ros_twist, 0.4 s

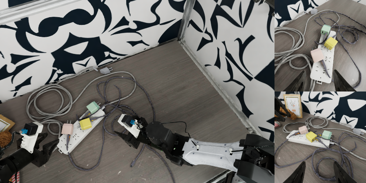R 378 -37 118, 75 57 -33, 60 -80 0, 56. L 449 217 126, 44 -67 -60, -80 -59 7, 56. Camera 164 -9 776, 43 -20 -88, -45 -89 -1

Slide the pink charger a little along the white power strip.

right_twist: {linear: {x: 0.000, y: 0.000, z: 0.000}, angular: {x: 0.00, y: 0.00, z: 0.00}}
right_gripper: {position: 0.057}
left_twist: {linear: {x: -0.021, y: 0.018, z: 0.010}, angular: {x: -0.15, y: -0.13, z: -0.16}}
left_gripper: {position: 0.058}
